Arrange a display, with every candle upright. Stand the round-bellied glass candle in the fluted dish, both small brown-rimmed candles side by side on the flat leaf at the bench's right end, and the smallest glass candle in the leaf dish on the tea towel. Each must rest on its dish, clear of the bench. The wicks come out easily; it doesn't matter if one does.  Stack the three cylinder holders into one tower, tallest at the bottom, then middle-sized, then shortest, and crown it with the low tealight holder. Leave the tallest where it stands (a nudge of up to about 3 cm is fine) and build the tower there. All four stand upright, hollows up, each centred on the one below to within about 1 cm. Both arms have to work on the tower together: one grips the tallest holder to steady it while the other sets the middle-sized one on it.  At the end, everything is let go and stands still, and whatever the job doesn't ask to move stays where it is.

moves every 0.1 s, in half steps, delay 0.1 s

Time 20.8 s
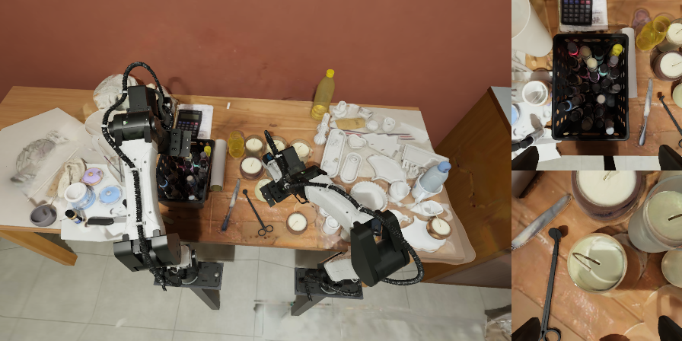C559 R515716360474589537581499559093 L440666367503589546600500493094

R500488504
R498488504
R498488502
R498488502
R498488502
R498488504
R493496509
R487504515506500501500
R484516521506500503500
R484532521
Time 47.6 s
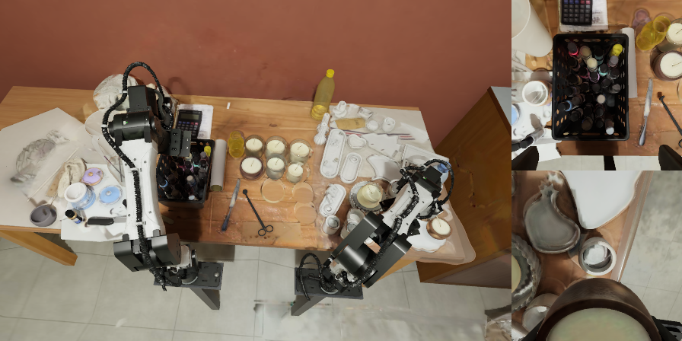C559 R612714325519598495507493400073 L440666367503589546600500493094

R641520502511556485500
R613522502509544485500
R591524502507536485500
R559526505505524486500
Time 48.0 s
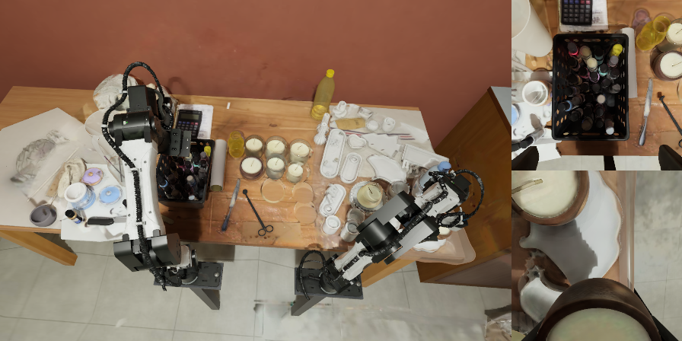C559 R628722325518598492483495402073 L440666367503589546600500493094

R543526504503516486500
R530512503503512488500
R520508498501510490500
R513502493499508492500
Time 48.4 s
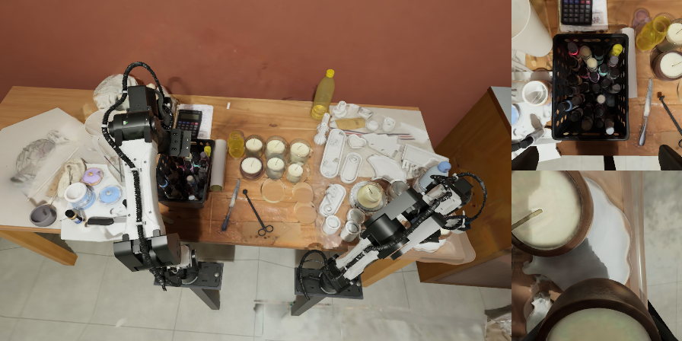C559 R631725326521598494480498402073 L440666367503589546600500493094

R511500493497508494500
R511498491497508494500
R511498491497508494500
R511498491497508494500
R511498491497508494500
R509498491497508494500
R509498491497508494500
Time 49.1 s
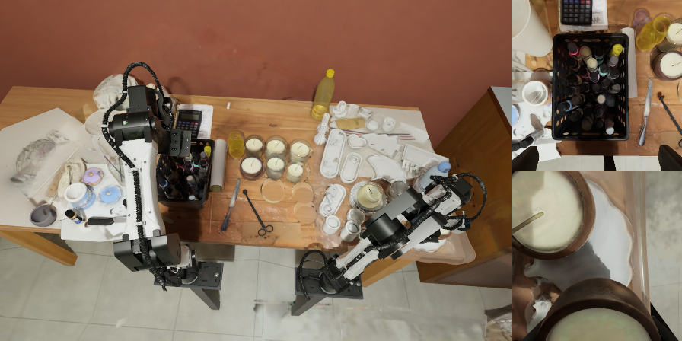C559 R632725326521597494479498402073 L440666367503589546600500493094

R509498491498506496500
R507498491498506496500
R507498491498506496500
R505498493498504496500
R505498493498504496500
R507498493498504496500
R505498493498504496500
R505498493498504496500
R505498493498504496500
R505498493498504496500
R505498493498504496500
R505498493498504496500
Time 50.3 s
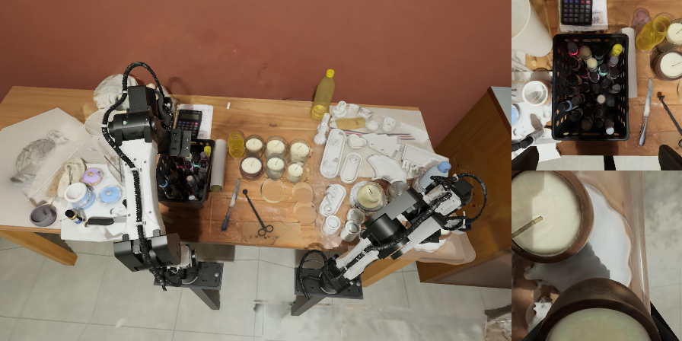C559 R632725326522597493478499402073 L440666367503589546600500493094

R505498493
R504498496
R502498498
hold
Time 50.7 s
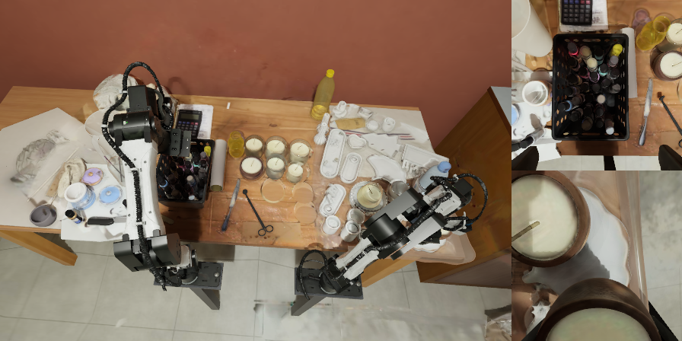C559 R633725325523597493477498403073 L440666367503589546600500493094

hold
R506508501
R510518505
R510528505
R508536505
R506526503
R506522503
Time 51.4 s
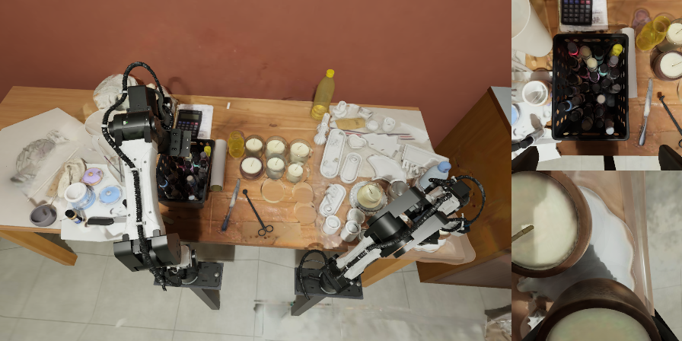C559 R634730326523597492477498403073 L440666367503589546600500493094

R506518503
R504522502
R504520502
R504520502
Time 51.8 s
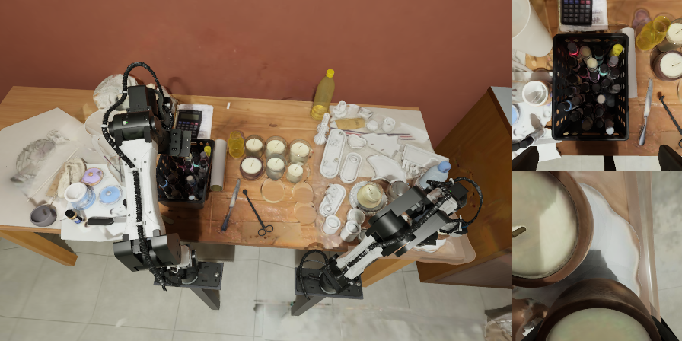C559 R634733326523597492477498403073 L440666367503589546600500493094

R504518502
R502520500
R502516500
R502512500
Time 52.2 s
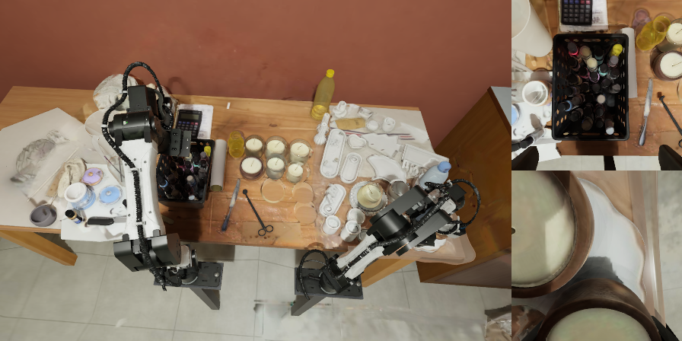C559 R634734326524597493477498403073 L440666367503589546600500493094

R500512500
R500512500
R498512498
R498512498
R498512498
R498512498
R498512498
R498512498
R498512498
R498510498
R498510498
R498510498
R498510498
R498510498496500502521
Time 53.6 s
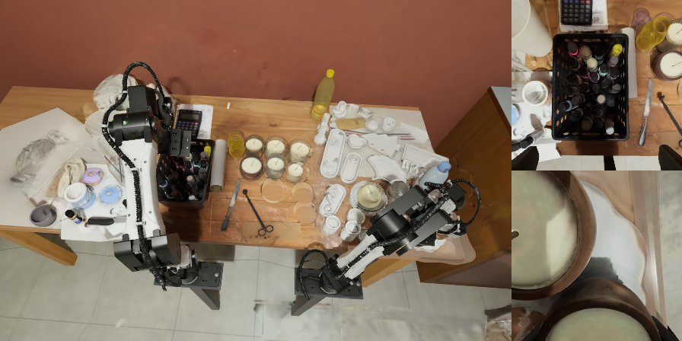C559 R635734326525597493477499403073 L440666367503589546600500493094

R498510498496500502521
R496508498498500502514
R496496500
R498492502
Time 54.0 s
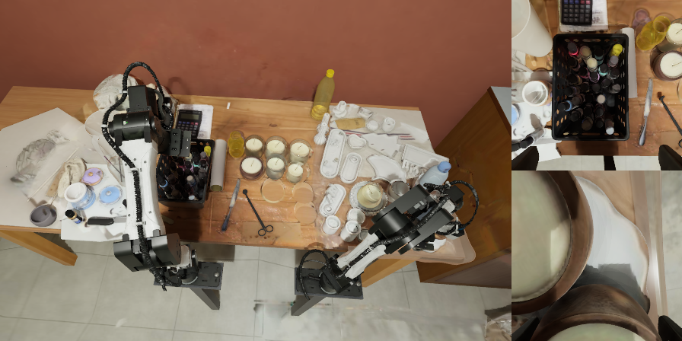C559 R635737326524597492476498403093 L440666367503589546600500493094

R496492500
R492478501
R490462501
R490448503
R490432505
R491418507
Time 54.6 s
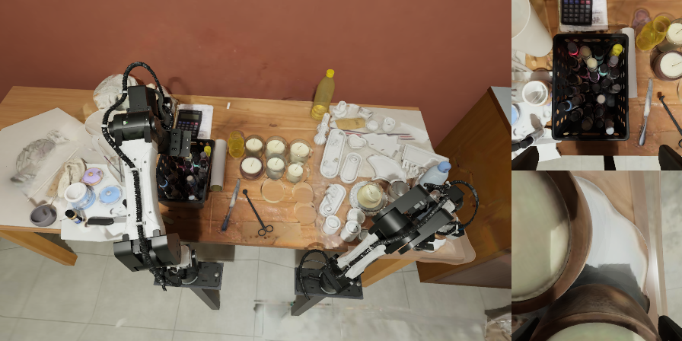C559 R634736325523597491476496403093 L440666367503589546600500493094

R491406507
R479400512502492498500
R465398515502484498500
R429402536502464500500
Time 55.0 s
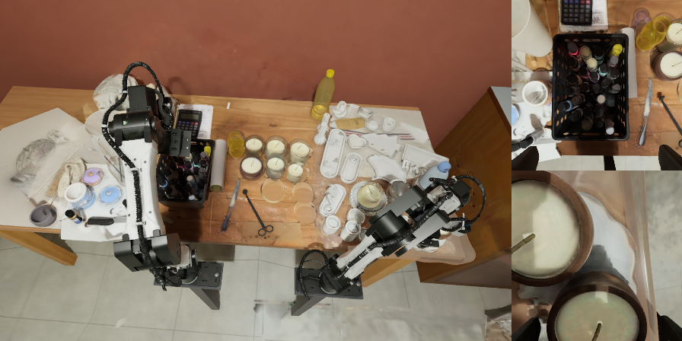C559 R634728326524597491476497403093 L440666367503589546600500493094

R400404553504446500500
R379416565504426500500
R365432566504416502500
R366454556501412506500
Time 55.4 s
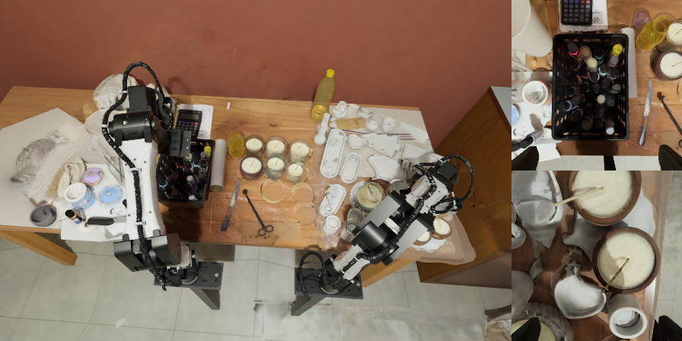C559 R623716336530595500501500400093 L440666367503589546600500493094

R374464553501412506500
R380468551503410506500
R380468553505406506500
R378466555504402504500
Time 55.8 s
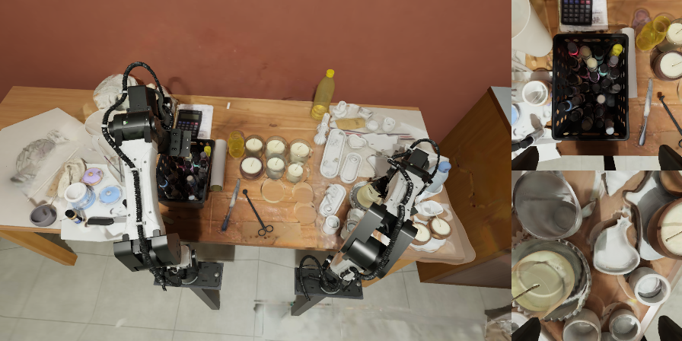C559 R604712346527595513547499412093 L440666367503589546600500493094

R376466555506398503500
R376470553506398503500
R376472551507398505500
R376472549504398504500
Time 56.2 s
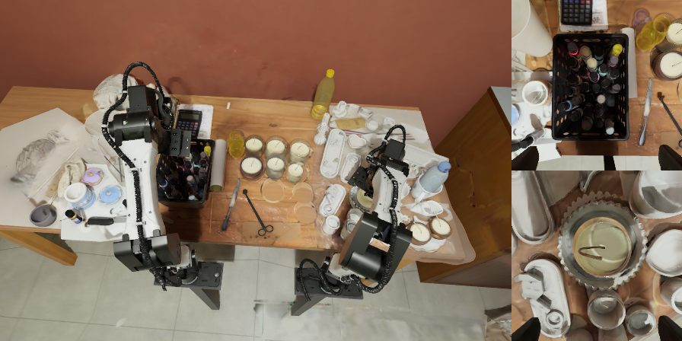C559 R588711356518595524582499443093 L440666367503589546600500493094

R374472551506396503500
R372470555508396503500
R373470563508396505500
R368470574510396505500
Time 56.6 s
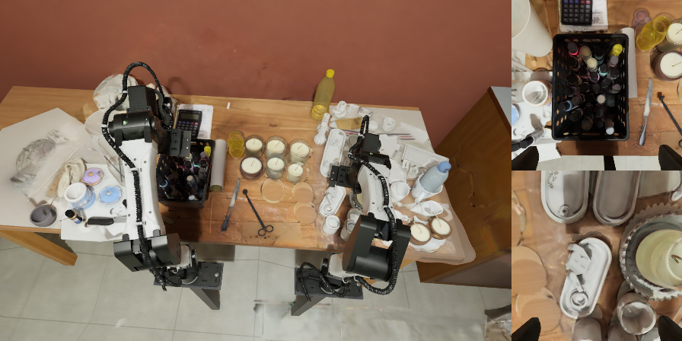C559 R571711363505596529599498488093 L440666367503589546600500493094

R362472578511394507500
R358478579513400507500
R357480581513406509500
R378494569513424509500
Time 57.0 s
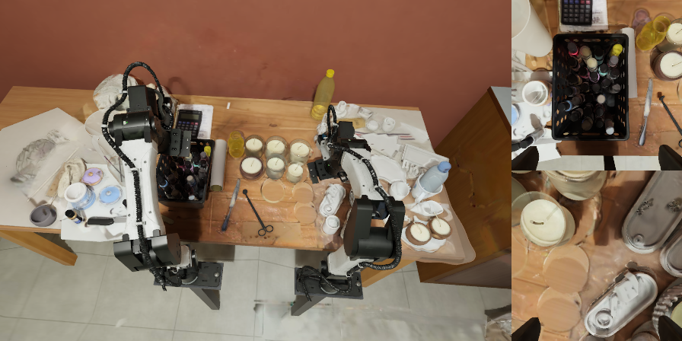C559 R553713374491596527594499535093 L440666367503589546600500493094

R399504559513440509500
R429512542513460509500
R447512537513474511500
R460496528511482511500
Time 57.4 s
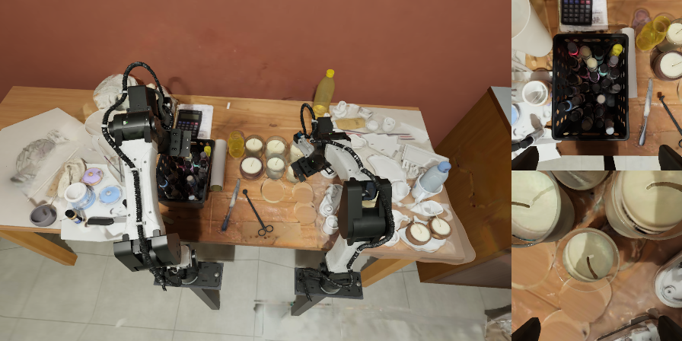C559 R543718381486596526585498553093 L440666367503589546600500493094

R467490515509486511500
R470486505505486512500
R470486501503488512500
R470486499503488512500
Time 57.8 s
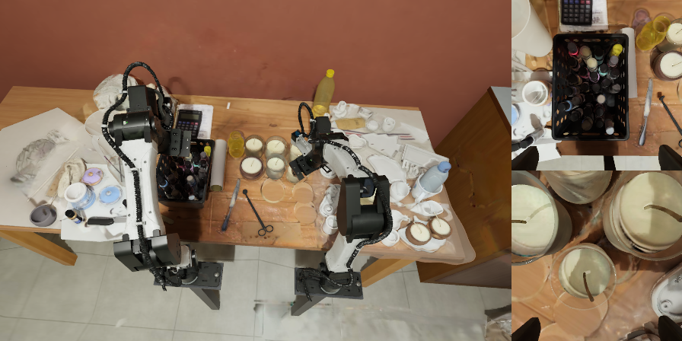C559 R543719383486595528584497554093 L440666367503589546600500493094

R472486498501488510500
R472486496501488510500
R472486496501488510500
R472486496501488510500
R472486496501488510500
R472486496501488510500
R472486496501488510500
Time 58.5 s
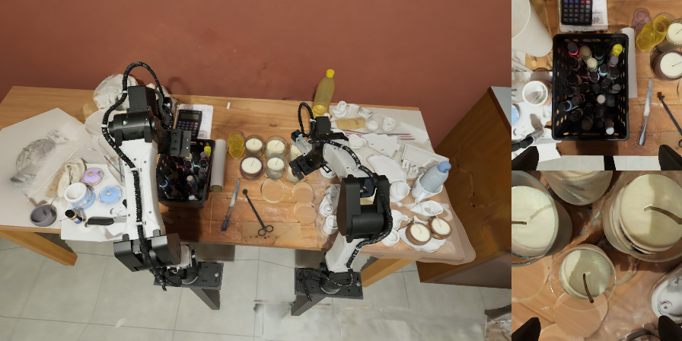C559 R542719383485595528584497555093 L440666367503589546600500493094

R476486496501490510500
R482486498501494508500
R490488499503496506500
R494488501
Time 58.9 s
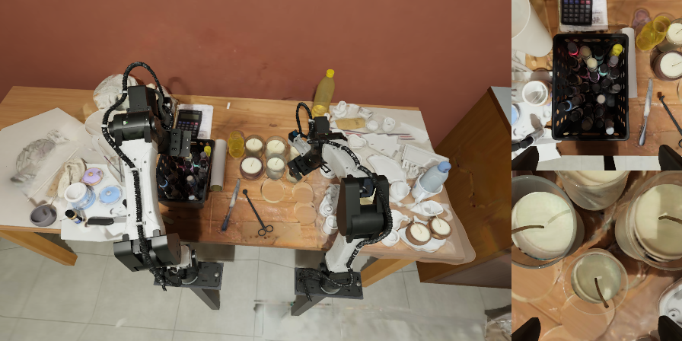C559 R540719383481594528582500558093 L440666367503589546600500493094

R496488500
R496488500
R498490500
R498490500
R498490500
R498490500
R498490500
R498490500
R498490500
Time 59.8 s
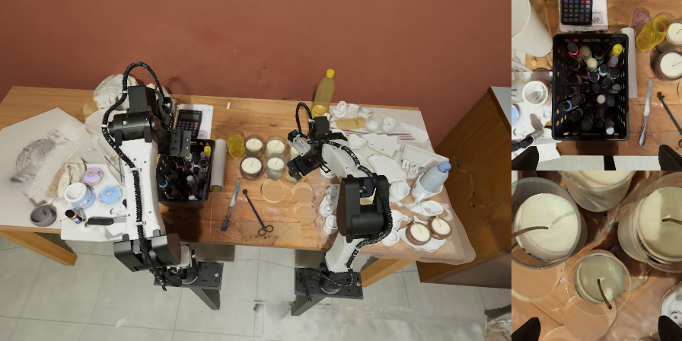C559 R539719383480594527581501558093 L440666367503589546600500493094

R500490500
R500490500
R500490500
R498496504
R497502508502502498500
R495510510
R493520513
R495528516
R497538516
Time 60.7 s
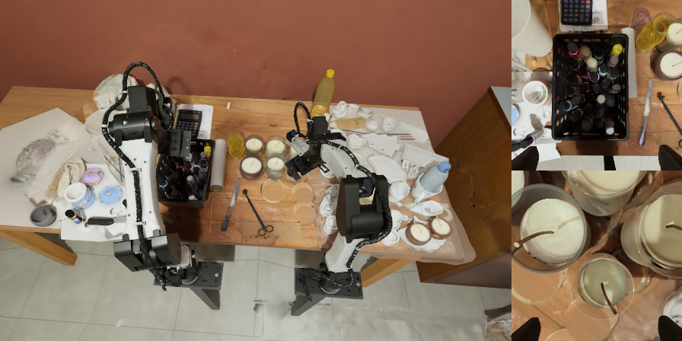C559 R537718384479593529580500560093 L440666367503589546600500493094

R497550514
R499558510496504496500
R499558510496504496500
R499554510496506496500
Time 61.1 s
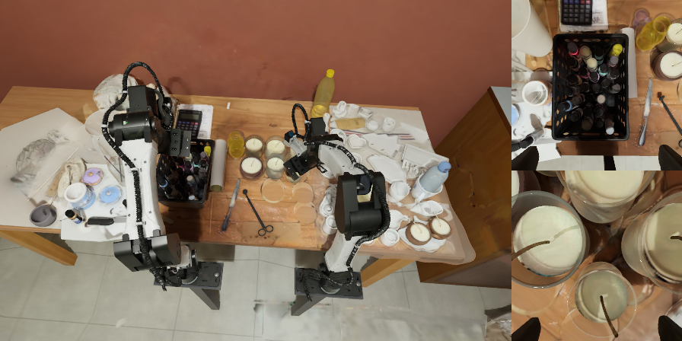C559 R536722385478593529580500560093 L440666367503589546600500493094

R499554512498506496500
R501554512496506496500
R503554510496506496500
R503554510496508496500
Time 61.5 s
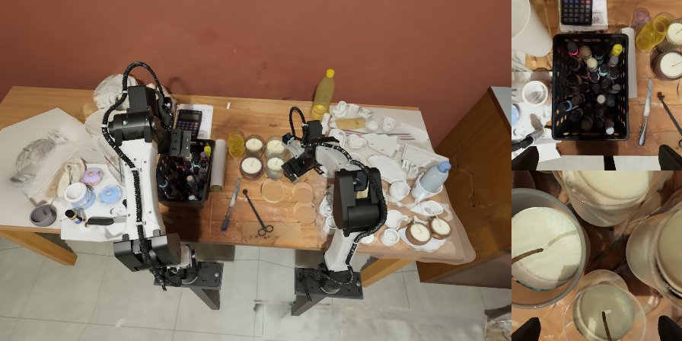C559 R535727387478593529579500561093 L440666367503589546600500493094

R503548506496508496500
R504542504496506496500
R506534501496506496500
R508530499496506496500
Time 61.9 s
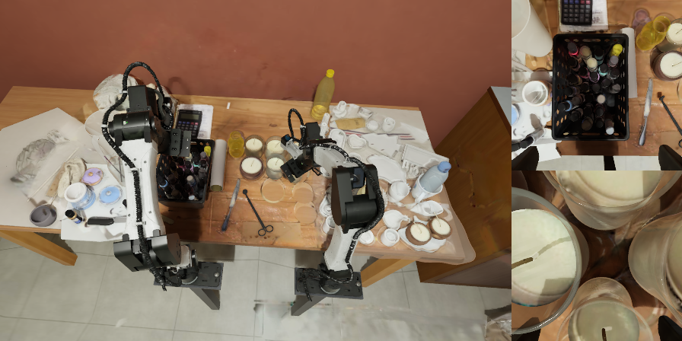C559 R535729388478593530579500561093 L440666367503589546600500493094

R508530497496506496500
R510532497494506497500
R510530497494506497500
R508530497494506497500
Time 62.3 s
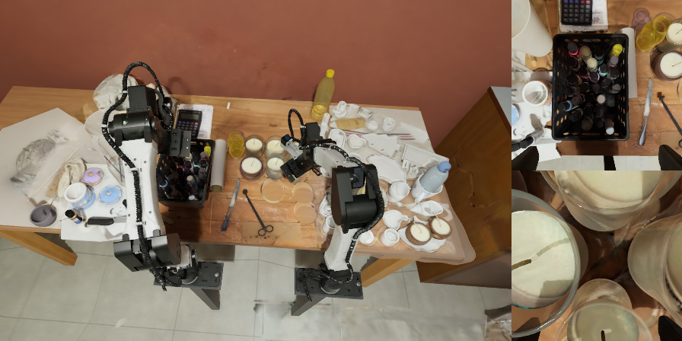C559 R535730388478593530579499561093 L440666367503589546600500493094

R508528497494506497500
R510528497494506497500
R510530497494506497500
R508530497494506497500
R508528497494506497500
R510528497494506497500
R510530497494506497500
R508528497494506497500
R512542495492508495500
R516554495489512493500
R516554495489510493500
R516546495491510493500
R514534497493510493495
R514528497495510494495
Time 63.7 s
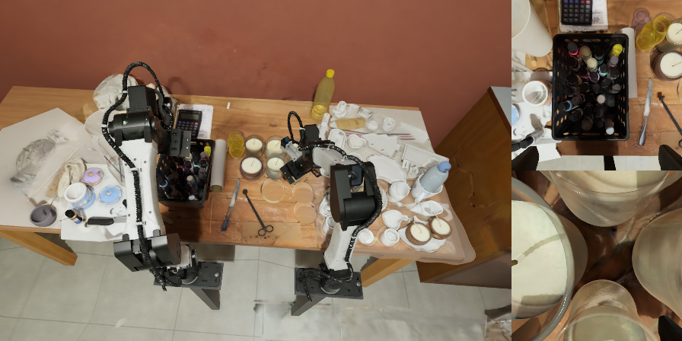C559 R535733387478593528580501560092 L440666367503589546600500493094

R514528497495508494490
R514528497495508494490
R514528497495508494490
R514528497495508494490
